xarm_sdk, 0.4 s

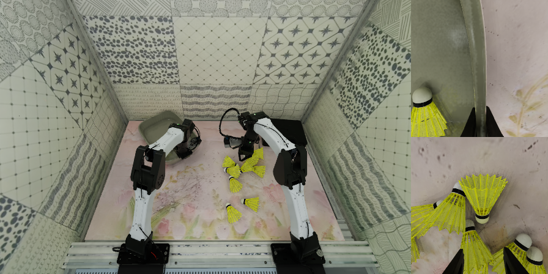R 413 -125 92, -14 18 -97, 96 -20 -18, 45. L 444 188 48, 14 12 -98, -79 -59 -18, 9. Camera -106 62 878, 63 0 -77, 0 -100 0
right.set_servo_cartesian([412.8, -125.2, 91.5, -169.6, -8.4, 76.9])
right.set_gripper_position(419)
left.set_servo_cartesian([444.4, 188.1, 48.0, -169.6, 0.6, -53.0])
left.set_gripper_position(82)

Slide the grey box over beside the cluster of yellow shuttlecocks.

right.set_servo_cartesian([412.8, -125.2, 91.5, -169.5, -8.3, 76.9])
right.set_gripper_position(411)
left.set_servo_cartesian([418.3, 180.1, 47.7, -168.4, 0.3, -53.0])
left.set_gripper_position(35)
